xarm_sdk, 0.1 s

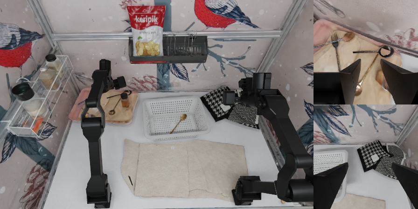R 356 -309 295, 76 -1 -65, -2 -100 0, 86. L 579 331 135, 53 6 -84, 26 -96 10, 38. Camera -199 71 899, 65 -1 -76, -2 -100 0
right.set_servo_cartesian([356.4, -309.0, 295.2, -179.9, -49.2, -0.9])
right.set_gripper_position(850)
left.set_servo_cartesian([579.2, 330.5, 135.4, 173.2, -31.7, 19.0])
left.set_gripper_position(375)

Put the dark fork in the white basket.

right.set_servo_cartesian([356.4, -309.0, 295.2, -180.0, -49.3, -0.9])
left.set_servo_cartesian([580.0, 401.0, 83.3, 177.9, -29.0, 25.1])
left.set_gripper_position(380)
